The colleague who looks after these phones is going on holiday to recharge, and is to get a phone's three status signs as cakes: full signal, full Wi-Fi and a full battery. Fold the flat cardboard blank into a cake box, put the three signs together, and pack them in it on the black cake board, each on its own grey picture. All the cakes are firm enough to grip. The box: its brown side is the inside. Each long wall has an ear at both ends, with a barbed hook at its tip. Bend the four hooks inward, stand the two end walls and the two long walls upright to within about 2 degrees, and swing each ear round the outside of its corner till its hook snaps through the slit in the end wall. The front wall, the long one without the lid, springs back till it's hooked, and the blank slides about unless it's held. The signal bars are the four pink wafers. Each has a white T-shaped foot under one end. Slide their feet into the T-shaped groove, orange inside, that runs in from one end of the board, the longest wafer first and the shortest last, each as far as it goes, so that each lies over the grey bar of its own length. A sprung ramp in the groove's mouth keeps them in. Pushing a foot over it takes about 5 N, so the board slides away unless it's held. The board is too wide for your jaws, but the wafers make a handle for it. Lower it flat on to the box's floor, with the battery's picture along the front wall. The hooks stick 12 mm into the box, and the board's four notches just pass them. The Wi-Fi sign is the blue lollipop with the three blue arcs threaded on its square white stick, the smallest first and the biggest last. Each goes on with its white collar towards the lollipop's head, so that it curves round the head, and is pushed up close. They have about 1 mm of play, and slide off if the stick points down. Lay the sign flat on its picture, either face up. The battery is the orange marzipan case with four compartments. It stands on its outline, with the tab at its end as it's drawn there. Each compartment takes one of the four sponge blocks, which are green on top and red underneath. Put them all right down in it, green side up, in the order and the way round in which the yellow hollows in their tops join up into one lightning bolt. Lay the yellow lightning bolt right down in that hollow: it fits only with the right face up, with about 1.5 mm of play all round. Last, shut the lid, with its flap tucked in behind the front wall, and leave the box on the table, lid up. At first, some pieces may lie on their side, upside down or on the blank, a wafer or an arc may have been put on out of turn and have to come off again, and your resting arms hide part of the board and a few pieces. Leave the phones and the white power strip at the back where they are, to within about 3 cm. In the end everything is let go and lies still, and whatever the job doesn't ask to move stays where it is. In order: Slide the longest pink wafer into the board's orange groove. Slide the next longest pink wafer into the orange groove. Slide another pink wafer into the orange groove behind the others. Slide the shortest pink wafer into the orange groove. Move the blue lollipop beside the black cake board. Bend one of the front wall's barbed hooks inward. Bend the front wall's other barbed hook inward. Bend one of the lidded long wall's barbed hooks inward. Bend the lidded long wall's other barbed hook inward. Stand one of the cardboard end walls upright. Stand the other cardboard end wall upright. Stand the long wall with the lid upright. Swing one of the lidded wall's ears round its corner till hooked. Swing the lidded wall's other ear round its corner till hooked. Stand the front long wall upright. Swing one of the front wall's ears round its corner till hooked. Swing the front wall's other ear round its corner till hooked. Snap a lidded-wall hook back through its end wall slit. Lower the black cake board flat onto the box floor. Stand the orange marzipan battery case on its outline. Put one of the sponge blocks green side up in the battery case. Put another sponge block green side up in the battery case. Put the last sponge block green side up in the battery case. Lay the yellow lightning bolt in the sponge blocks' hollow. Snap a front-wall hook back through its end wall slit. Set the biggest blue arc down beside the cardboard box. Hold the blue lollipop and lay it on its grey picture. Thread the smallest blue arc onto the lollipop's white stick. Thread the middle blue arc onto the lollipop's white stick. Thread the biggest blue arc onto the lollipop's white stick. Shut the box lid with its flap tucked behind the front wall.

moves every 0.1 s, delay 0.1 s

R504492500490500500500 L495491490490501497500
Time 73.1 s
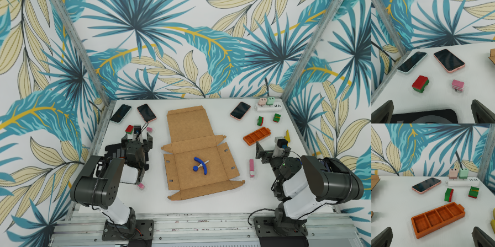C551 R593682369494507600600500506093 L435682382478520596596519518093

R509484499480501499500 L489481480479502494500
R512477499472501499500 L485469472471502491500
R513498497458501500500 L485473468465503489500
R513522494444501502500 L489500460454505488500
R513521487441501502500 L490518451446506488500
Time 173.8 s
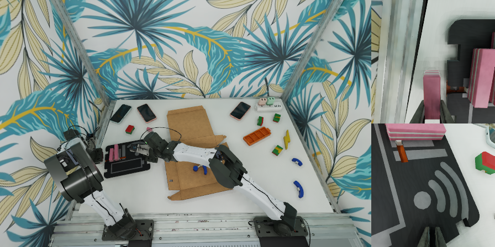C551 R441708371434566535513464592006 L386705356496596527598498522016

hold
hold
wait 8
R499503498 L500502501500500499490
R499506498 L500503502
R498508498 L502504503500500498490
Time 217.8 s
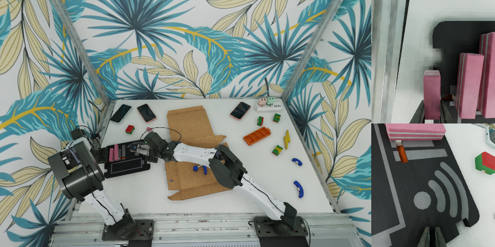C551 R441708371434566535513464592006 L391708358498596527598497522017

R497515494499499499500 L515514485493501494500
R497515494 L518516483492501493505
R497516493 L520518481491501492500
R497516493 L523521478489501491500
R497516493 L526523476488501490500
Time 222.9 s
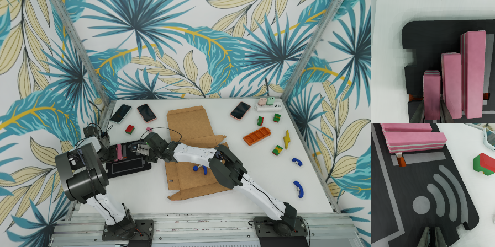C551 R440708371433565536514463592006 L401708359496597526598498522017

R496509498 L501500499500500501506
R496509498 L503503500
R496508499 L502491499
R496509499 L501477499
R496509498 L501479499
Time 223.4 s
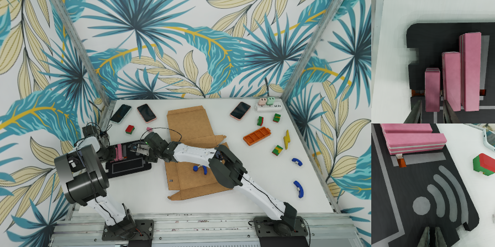C551 R440708371433565537514463592006 L400705359495596527597499523025

R496508499 L496489498
R496509498 L492504494496498503500
R496508499 L491511493495498503500
R496509499 L489510495496498504500
R496509498 L489509497496498505500
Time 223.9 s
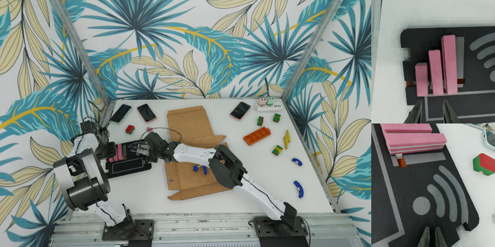C551 R440708371433565537514463592006 L404698360500596528598494520025

R496508499 L490509498497499504500
R496509498 L492508499498499504500
R496509498 L494504500
R496509498 L497502500
R497509498 L499502499
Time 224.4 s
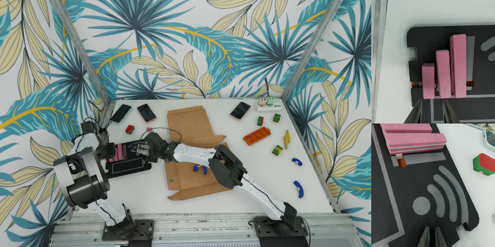C551 R440708371433565537514463592006 L402699359496596526598498521025

R497509498 L501502498
R497509498 L501502498
R496508498 L501501498
R496508498
R496508498
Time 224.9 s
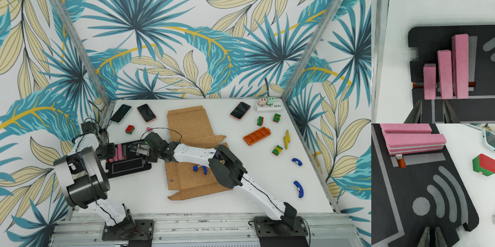C551 R440708371433564537514463592006 L401700359495596526598499522025

R496508499
R497508499
R497496498
R497485498
R497474498
R497464497
R496464498
R494465499502500503500
R492464501503500505500
R491464502504500506500
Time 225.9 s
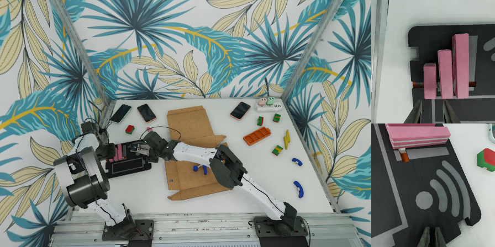C551 R442708370436569534512465593006 L401700359495597526598499522025

R490464502504500507500
R489464502504500507500
R489464503504500507500
R490466503504500507500
R489467504505500508500
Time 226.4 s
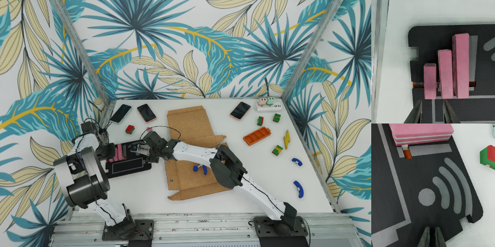C551 R443708369438571533511466593006 L401700359495597526598499522025

R488467506505501509500
R489468506505501509500
R489468506505501509500
R491470509505501508500
R494476509504501507500
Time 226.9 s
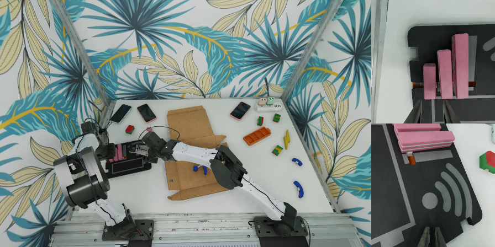C551 R441705368436569534511465593006 L401700359496596526598499522025

R496486507502501504500
R499497505
R501504503
R503508502
R503509501
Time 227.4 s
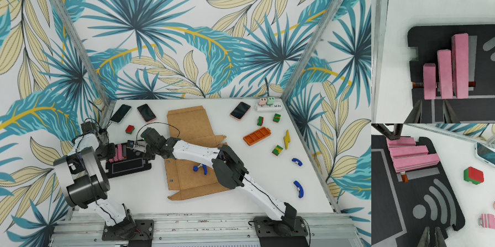C551 R439698370432564536514463592006 L401700359496596526598499521025

R503509500
R502509499
R502509499
R502509499
R502509499
R502508499
R508507498499501499500
R514506498498503499500
R521503497497504499500
R521485499499506502500
R523466501501507506500 L507490507499502500500
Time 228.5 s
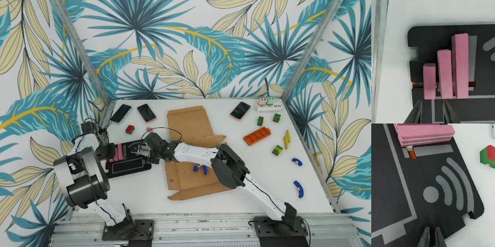C551 R445708367438571534513467593006 L401700359496596526598499521025

R526462501501509507500 L513480514498504501500
R532465499500510507500 L529479534498510503505
R535469499499511506500 L541485550497515505505
R541473497498512505500 L548497555495516506507
R544473496498513505500 L547505552493515507500
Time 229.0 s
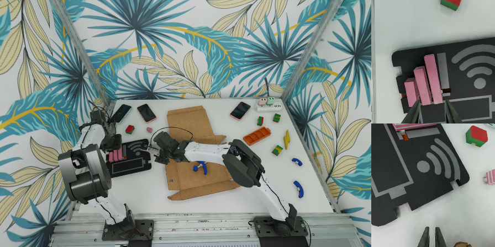C551 R457702366440571537522470593006 L409693368497596527599500510029

R549473495498514505500 L541505546493513507505
R553472494497515505500 L536502544494511508500
R559472494497517505500 L532501540495510508505
R564473493496518504500 L530503536495510507500
R570474491495519504500 L527504530494509507500
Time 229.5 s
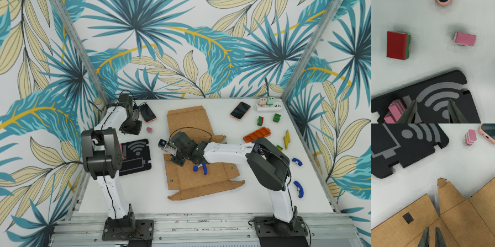C551 R479697362447574542538477590006 L428693390498597524599506486037

R573477489494520503500 L525505528494509507500
R578481486492520502500 L523505525494509507500
R579484485492520501500 L522506522494509506500
R581487483491520500500 L517508515493507506505
R582490481490520499500 L513511510492506506505
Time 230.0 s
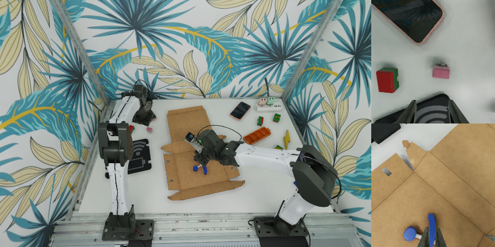C551 R511686358456576549562486577006 L441692405496598521596510473039

R583491480489519498500 L507515503489504505500
R583493478488519498500 L504519499487503505500
R583495476487518497500 L501522495486502504500
R582498472486517497500 L500523491484501504500
R581499470485516497500 L500518490487501504500
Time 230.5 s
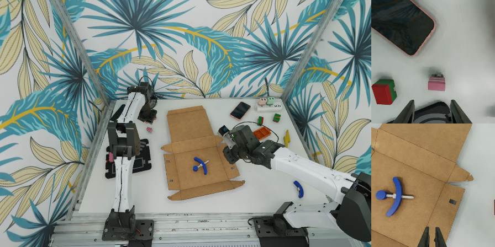C551 R544677356470579553582493557006 L443695410495599513595509469043

R580500468485515498500 L500514490490501504500
R578500467485513498500 L500510488492501503500
R575499467484511498500 L501507492495501503500
R561498469486507499500 L501508497497501503500
R548494474488504500500 L501509498497501503500
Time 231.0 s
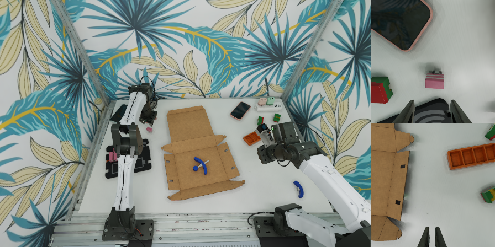C551 R580674349488587548596498528006 L443697408495600505594507468043

R522495480493498501500 L501509498498501503500
R504497486496494501500 L501507499
R493500491497492502500 L500503499
R492499494499493501500
R494498496500494501500
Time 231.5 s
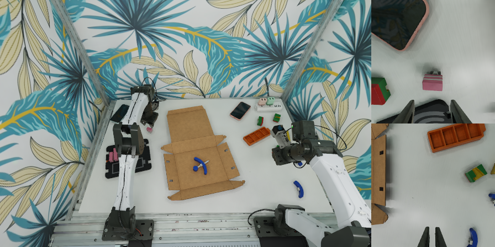C551 R590673345490590542597500523006 L443699407492600503594509467043

R495498497500495501500
R496497497500496501500
R497497498
R498497499 L500498501
L500498501
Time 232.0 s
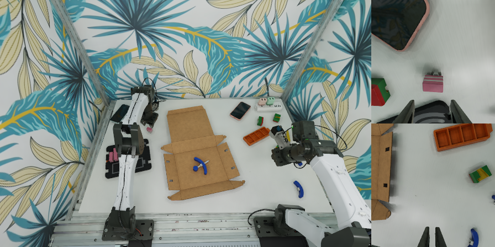C551 R589672344487590541596501527006 L443700407492600503594509467043

L500497500
L500496501
L500497500
L500504502
L499512503
L499516503
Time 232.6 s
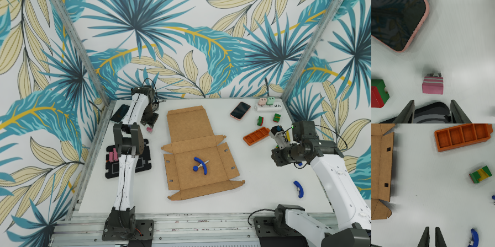C551 R589672344487590541596501528006 L443701407492600502594509466043

L499515504
L500510505
L500506507504500499500
L500501506504500499500
L501495506504500499500
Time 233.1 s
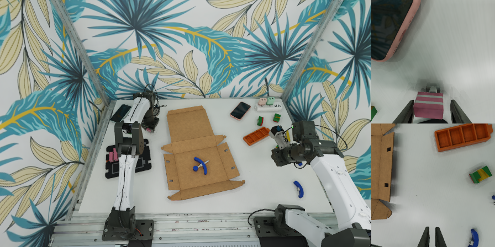C551 R589672344487590541596501528006 L443710406491600500594508466043

L501490506504500499500
L501489505503500499500
L500489504
L500489504
L500490503
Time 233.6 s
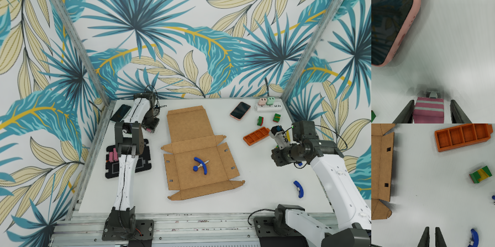C551 R589672344487590541596501528006 L443711407492600501594508466043

L500491502
L500492501
L500494501
L499496500
hold
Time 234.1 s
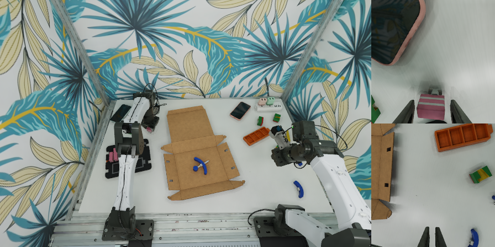C551 R589672344487590541596501528006 L443708408492600503594509467043

hold
hold
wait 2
R474506504500503503500 L499501500500500500479
R447511508500505507500 L500501500500500500479
R427516511499508510500 L500501500500500500489
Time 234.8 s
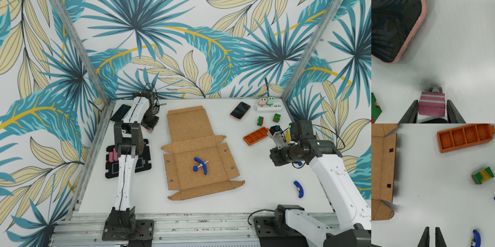C551 R584672344485590541595502530006 L443708408492600503594509466032

R428521512498514511500 L500501500500500500493
R432521515498519511500 L500487500504500500493
R432519518500520512500 L500472500509500500493
R431517520501521512500 L498461500512500500490
R428514521502520513500 L496455503515501500490
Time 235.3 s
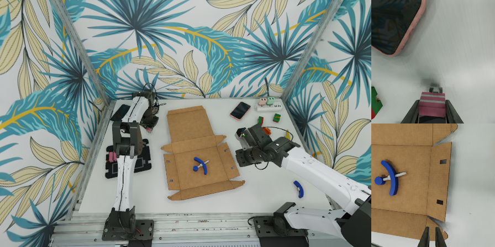C551 R551680345476590536595515527006 L443704406492600505594509467030

R425509524503519514500 L487469498511506500490
R423505526505518515500 L477488488505512500490
R422505526505517515500 L465503476499518501490
R422507524504516515500 L459508470497523501490
R423508522503515514500 L453504464497529500490
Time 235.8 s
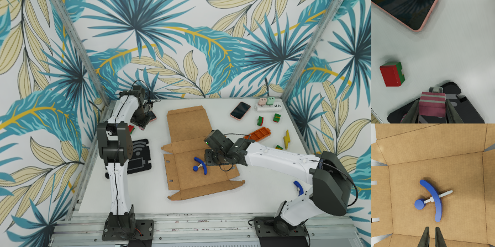C551 R519687350470587539595528513006 L434693399493599513590512458030

R423508521503515514500 L450499461498534500490
R425508520503514513500 L446496457498538500490
R427508519502513513500 L445498454496541500490
R434509518502512511500 L446500452495543500490
R439510518501512510500 L448503450494544499490
